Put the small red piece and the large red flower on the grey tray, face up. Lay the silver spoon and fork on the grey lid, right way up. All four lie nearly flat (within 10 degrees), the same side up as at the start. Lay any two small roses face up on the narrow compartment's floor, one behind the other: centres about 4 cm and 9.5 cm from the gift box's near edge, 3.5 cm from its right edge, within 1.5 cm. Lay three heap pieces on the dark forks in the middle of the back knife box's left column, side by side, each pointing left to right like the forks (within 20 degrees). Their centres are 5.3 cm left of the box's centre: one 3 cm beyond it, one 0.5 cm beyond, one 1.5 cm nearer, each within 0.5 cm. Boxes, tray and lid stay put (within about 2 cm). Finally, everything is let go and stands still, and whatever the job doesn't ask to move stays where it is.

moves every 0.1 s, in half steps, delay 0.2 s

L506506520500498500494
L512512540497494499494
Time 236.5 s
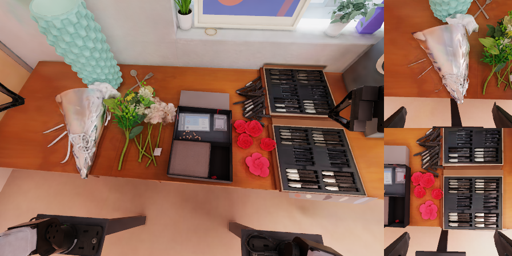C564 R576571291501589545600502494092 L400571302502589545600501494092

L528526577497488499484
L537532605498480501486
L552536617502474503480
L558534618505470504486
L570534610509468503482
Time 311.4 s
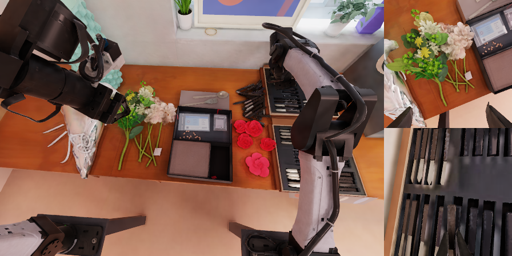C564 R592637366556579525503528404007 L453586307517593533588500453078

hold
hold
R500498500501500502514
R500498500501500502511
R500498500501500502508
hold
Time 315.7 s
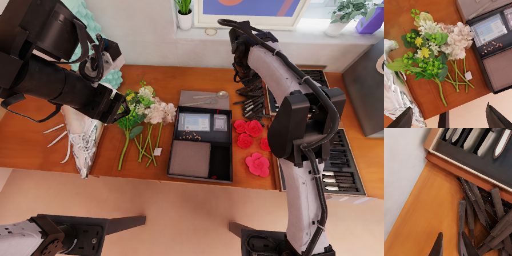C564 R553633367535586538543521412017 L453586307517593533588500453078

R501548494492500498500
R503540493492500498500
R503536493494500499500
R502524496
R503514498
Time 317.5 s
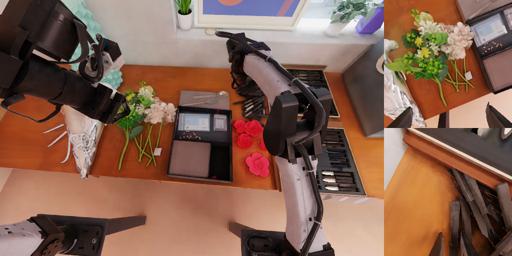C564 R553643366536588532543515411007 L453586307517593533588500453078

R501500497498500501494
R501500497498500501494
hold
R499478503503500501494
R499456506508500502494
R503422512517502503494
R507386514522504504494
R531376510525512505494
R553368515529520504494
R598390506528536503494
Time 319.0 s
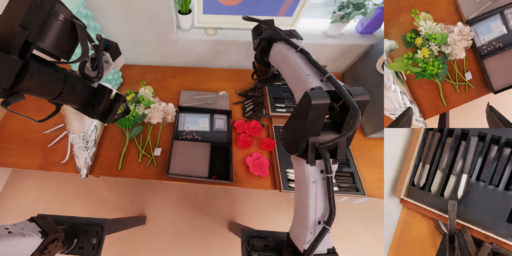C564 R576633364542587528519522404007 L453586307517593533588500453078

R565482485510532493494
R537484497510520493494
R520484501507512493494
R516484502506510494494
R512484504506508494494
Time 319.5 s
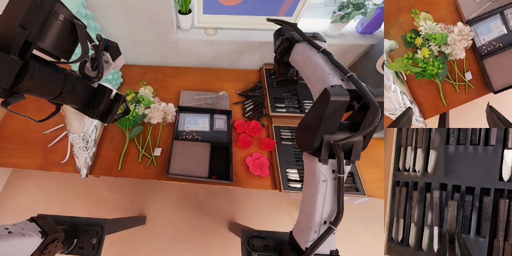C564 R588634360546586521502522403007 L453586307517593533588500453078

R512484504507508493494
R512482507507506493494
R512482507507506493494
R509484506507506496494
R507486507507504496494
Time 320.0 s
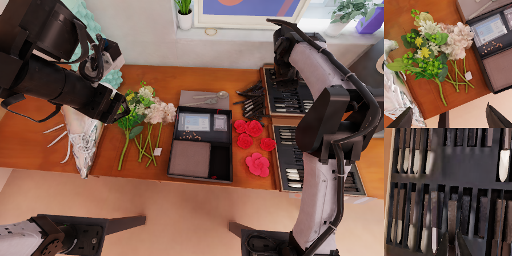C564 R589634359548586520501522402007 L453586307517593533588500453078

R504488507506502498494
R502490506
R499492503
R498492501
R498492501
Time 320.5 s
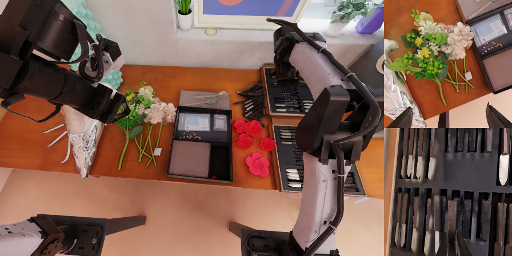C564 R590633360549585521500524403007 L453586307517593533588500452078

R498492501
R500492500
R500492500
R498492501
R498492501
R500494500
R500494500
R498494501
R498494501
R498494501
R498494501
R500494500
R502506499498500501494
R502518499496500501494
R503526498
R503534498493500500494
R503534498493500500494
R503534498493500500494
R503534498493500500494
R503534498493500500494
R503534498493500500494
R503532498493500500494
R503528498
R503518498
R503506498
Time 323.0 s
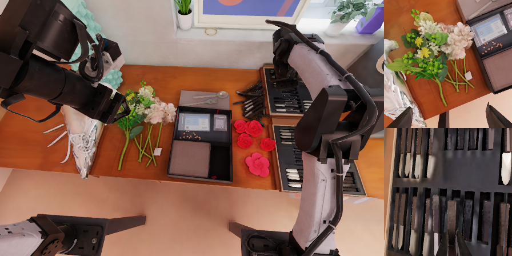C564 R590636360549585519499522403007 L453586307517593533588500453078

hold
hold
hold
hold
R500498500500500500514
R500498500500500500510
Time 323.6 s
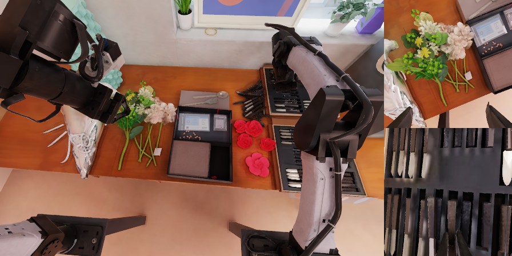C564 R590637360549585519499522402007 L453586307517593533588500452078

R500498500500500500506
hold
hold
hold
hold
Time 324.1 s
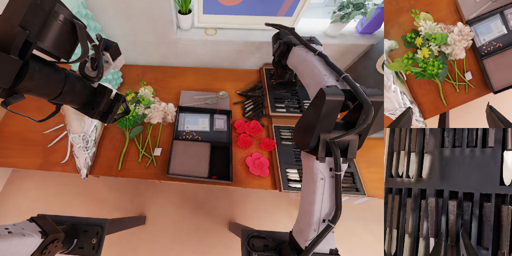C564 R590637360549585519499522402016 L453586307517593533588500452078

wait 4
R499482503504500499500
R499462506509500499500
R486446505513500505500
R473430504517500510500
R444428499518504527500
R421430493518506541500
R402440491518512551500
R385444491516514556500
R389456493514514553500
R399464493511514548500
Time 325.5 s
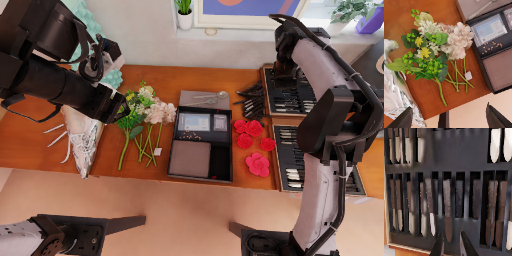C564 R580632357532593518490523403016 L453586307517593533588500452078

R429476495506510534500
R451484499506508523500
R466480504507506514500
R473480504507504510500
R477480501504502507500
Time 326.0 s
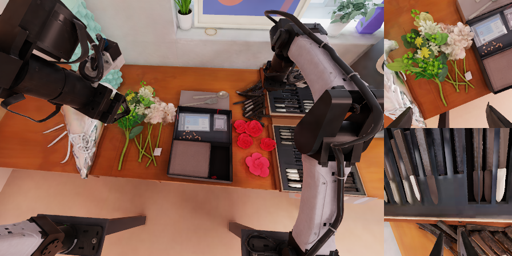C564 R570633355516597517481520404016 L453586307517593533588500452078

R479480502506502506500
R481480503506502506500
R478480500503502505500
R483480500
R488480503507500503500
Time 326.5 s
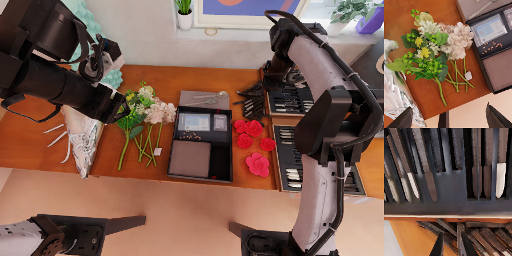C564 R569633355514597517479520404016 L453586307517593533588500452078

R495482503
R500486500
R501498497
R501512494
R501514494
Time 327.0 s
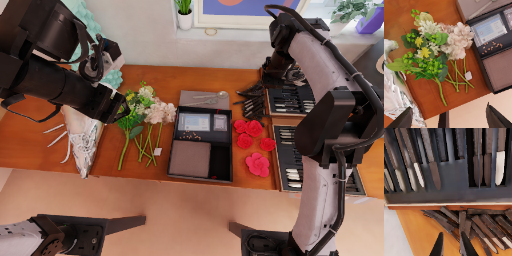C564 R567629356513597520479523405016 L453586307517593533588500452078

R502508496
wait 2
R504516499496498501500
R506528498493498500500
R506536498492498498500
R509542499490498500500
R509542499490498500500
R506542498490498500500
R504540499490496500500
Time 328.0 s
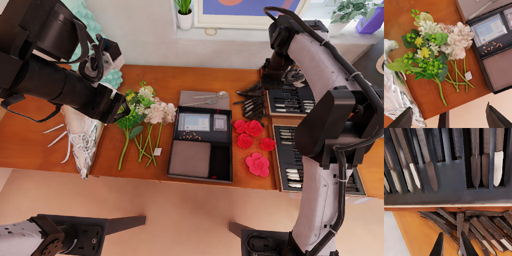C564 R567631355513597519479521405016 L453586307518593533588500452078

R504536499492496498500
R506536501492496498500
R507536500492498498500
R506528501494498499500
R504512502
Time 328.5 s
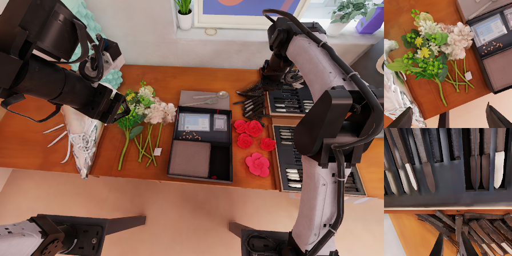C564 R567634355513598517480519404016 L453586307518593533588500452078

R504498502
R503496501
R502496503
R503496501
hold
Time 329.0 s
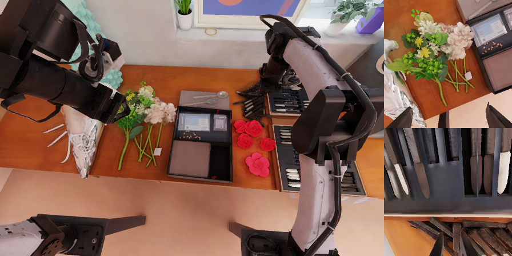C564 R567636355513598515481518403016 L453586307518593533588500452078

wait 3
R501508497497500499500
R499514496
R501520497496500501500
R501524494493500500500
R501524494493500500500
R499516498
R498506501
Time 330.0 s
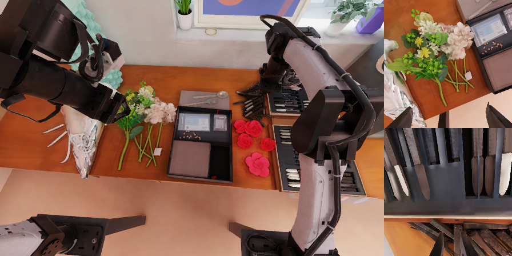C564 R568638355513598514481516403016 L453586307518593533588500452078

hold
hold
hold
hold
R498504501
R500504500
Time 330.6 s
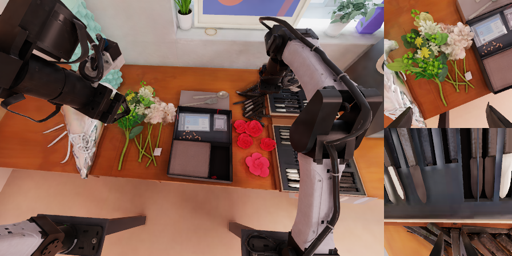C564 R568638355513598514481516403016 L453586307518593533588500452078

hold
hold
hold
hold
R500500500500500500484
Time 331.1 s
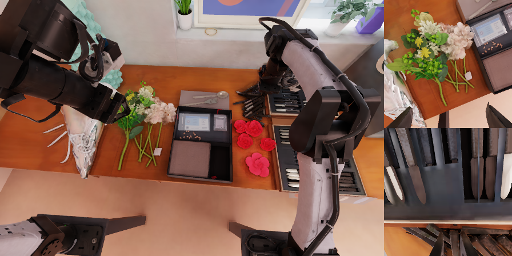C564 R568638355513598513481516403016 L453586307518593533588500452078

R500500500500500500484
R500500500500500500492
R500500500500500500492
R500500500500500500492
hold
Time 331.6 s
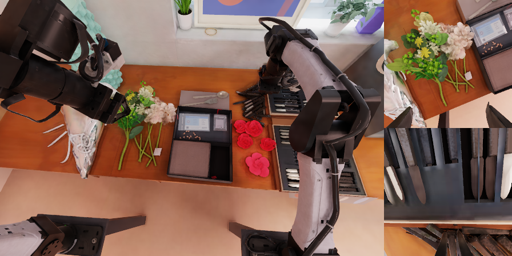C564 R568638355513598513481516403008 L453586307518593533588500452078

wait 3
R499476503507500500492
R500452507512500499492
R523430506514496500492
R546406510522494500492
R598404509523486499492
R635414507522480500492
R640452492512476499492
R625486488506474498492
R567502496504476499492
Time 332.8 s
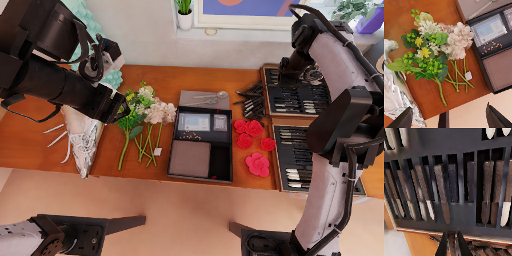C564 R589630355513597521484523404008 L453586307518593533588500452078

R519516497499480503492
R487518499498484504492
R481516501498488504492
R484518498498492504492
R484518498498496504492
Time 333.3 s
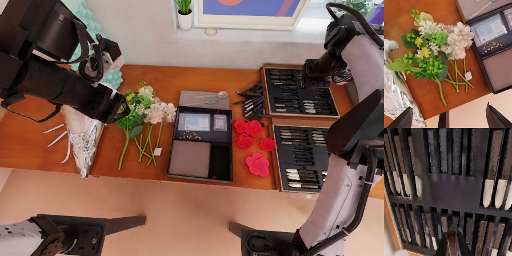C564 R600630355511596524492525403008 L453586307518593533588500452078

R486518497498496504492
R485518496496498505492
R488512496
R490506500
R492506498
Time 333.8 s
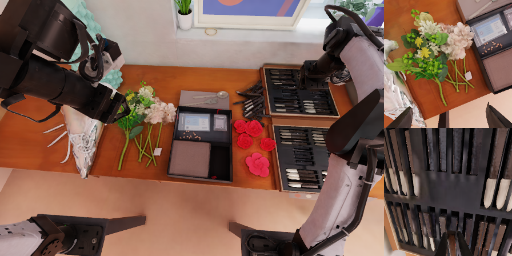C564 R599631355510597524493524403008 L453586307518593533588500452078

R493504497
R496504498
hold
hold
hold
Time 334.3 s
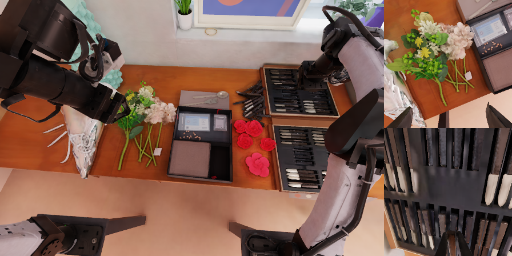C564 R598632355509597523494524403008 L453586307518593533588500452078

hold
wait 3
R503510501499500498493
R503522501496498501492
R502530499493498500493
R503532501
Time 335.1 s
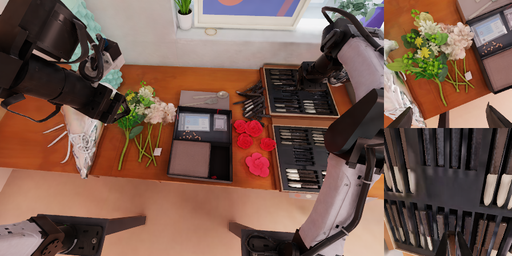C564 R598633354508597522494522403008 L453586307518593533588500452078

R504508507
R506492508
R506492508
R506494508
R506494508
R504492507
R504494507
R504494502
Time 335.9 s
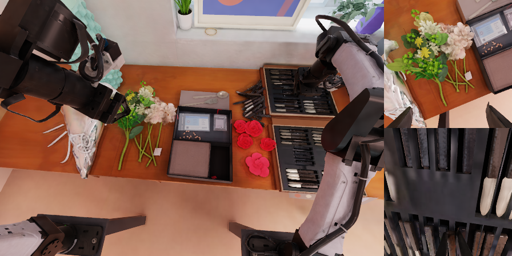C564 R598638354508598519494519402008 L453586307518593533588500452078

R503496501
R503496501
R503496501
R502496499
R502496499
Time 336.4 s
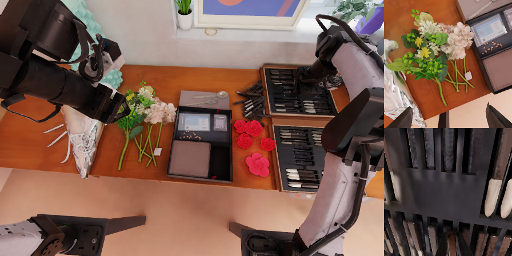C564 R598638354508598519495520402008 L453586307518593533588500452078

R502496499
R502496499
R502496499
R502496499
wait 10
R500496500500500500514
R500496500500500500508
hold
R501496502
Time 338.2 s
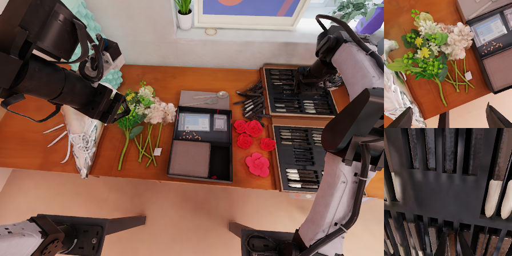C564 R598638354508598519495520402018 L453586307518593533588500452078

R499496503
hold
hold
R501496502
R501496502
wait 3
R499496503
R499496503
R501496502
hold
hold
R499478503504500499500
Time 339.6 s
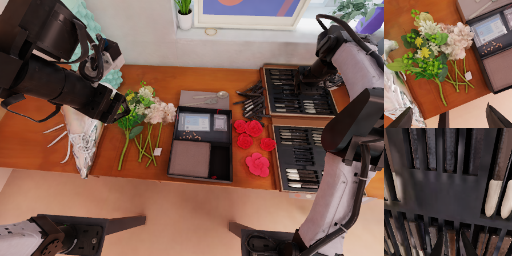C564 R598638354508598519495520402016 L453586307518593533588500452078

R499456506509500499500
R484436501509486496500
R468420495510472493500
R439426474504446492500
R413450450493426490500
R402476434486410490500
R400490427484402491500
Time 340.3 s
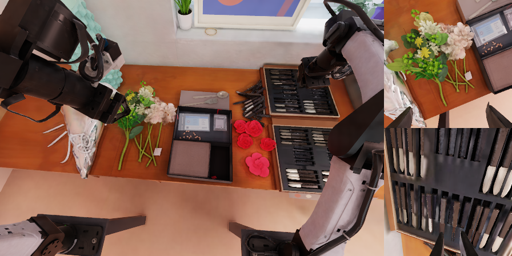C564 R592623351509596525515524404016 L453586307518593533588500452078

R405494420486400493500
R407492416488398493500
R409494412491398494500
R411498408492396496500
R413504404492396496500
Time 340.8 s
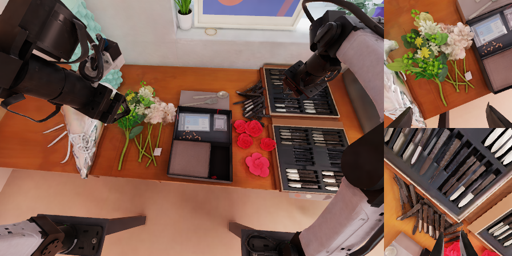C564 R573617333502598519574511433016 L453586307518593533588500452078

R413510404493396497500
R410512406499396498500
R405514410502396499500
R400514413507398500500
R398516417510398500500
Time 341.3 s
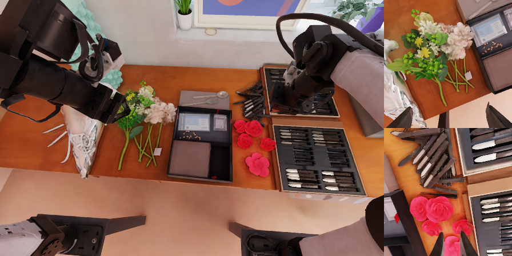C564 R556615315496598518599506491016 L453586307518593533588500452078

R397520415511400502500
R397522415513402501500
R402526412514402503500
R408530407514402503500
R416534400516402502500
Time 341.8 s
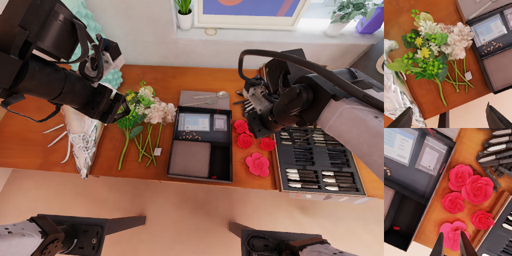C564 R538614301486596524588501547016 L453586307518593533588500452078

R419538398516402502500
R427542395517402500500
R434546392517404500500
R447558401509414499500
R459566412502424496500
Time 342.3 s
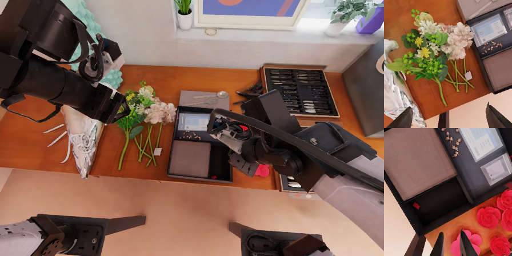C564 R522617281470591527539486591016 L453586307518593533588500452078

R475568437492448496500
R486564454487468495500
R490548471486482497500
R494542473484490498500
R496538476486492500500
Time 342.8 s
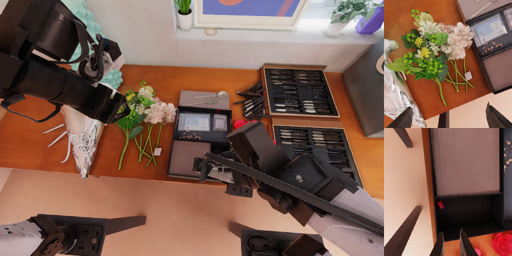C564 R519623274467592521514483597016 L453586307518593533588500452078

R496534476486494500500
R496534476486494500500
R496534476486496500500
R495528479488496501500
R497514488494498502500
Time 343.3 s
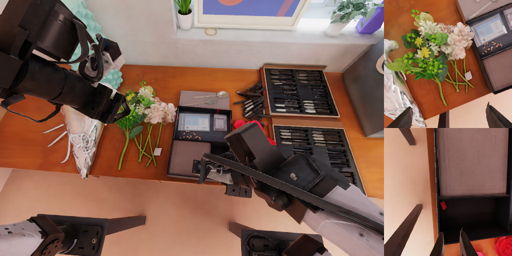C564 R519626273467593518512486598016 L453586307518593533588500452078

R497506495
hold
hold
hold
hold
